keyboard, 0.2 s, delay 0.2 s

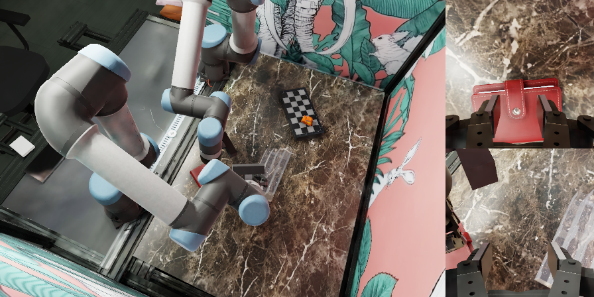R 74 952 393, -3 77 64, 100 0 4, 49. L -39 1066 468, -1 100 0, 44 1 -90, 34. Camera 1135, 0 89 46, 100 0 0

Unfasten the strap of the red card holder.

R> x1
